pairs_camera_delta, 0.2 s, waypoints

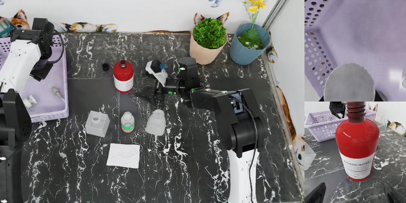R -39 -63 932, -96 -6 28, 21 -82 53, 92. L -434 -105 908, -57 24 79, 77 50 40, 42. Camera 858, 7 -46 -89

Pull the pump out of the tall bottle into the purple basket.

R: position x=-5 y=-23 z=-19 rotation rx=+4.7 ry=-2.1 rz=+1.5 grip=+1 | L: position x=-7 y=+13 z=+8 rotation rx=-2.5 ry=-1.0 rz=-0.8 grip=-42
